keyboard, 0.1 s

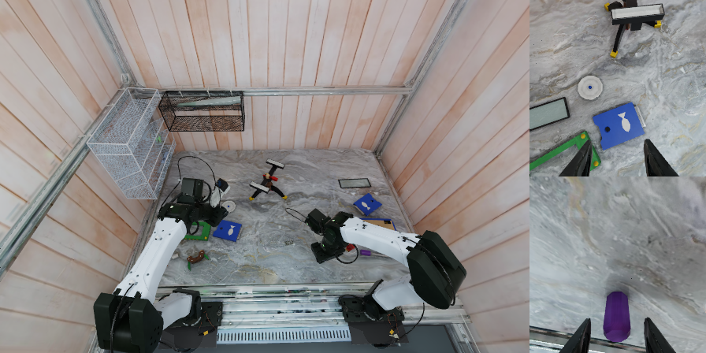R 219 843 290, 1 100 -4, 94 0 35, 47. L -164 703 412, 34 79 50, 83 0 -56, 47. Camera 880, 0 78 63, 100 0 0

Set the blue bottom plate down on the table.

R> r5
